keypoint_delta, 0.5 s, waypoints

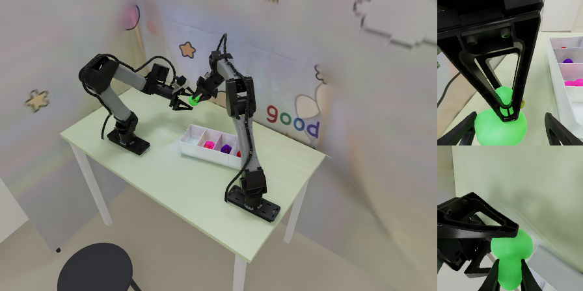R -97 906 1194, -64 77 4, 76 64 -8, 23. L -116 924 1198, 93 35 -14, -20 14 -97, 77. Camera 1057, 0 71 71, 100 0 0

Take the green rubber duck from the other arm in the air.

R499500499505503501498497502 L507500501507502517497500510
